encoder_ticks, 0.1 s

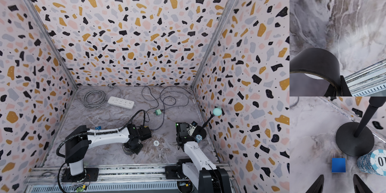R joints 3 55 17 -18 32 42, 224 -387 61, 49 -53 -69, -73 -69 2, 51. L joints -68 108 78 -61 2 -32, 122 -11 63, -2 0 -100, -58 -81 1, 9. Camera -135 -52 887, 65 -4 -76, -3 -100 3
2079,2674,2245,1847,2411,2520,51,1272,3274,2938,1352,2068,1679,9

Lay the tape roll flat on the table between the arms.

2079,2672,2245,1847,2411,2520,52,1273,3281,2935,1353,2060,1676,4
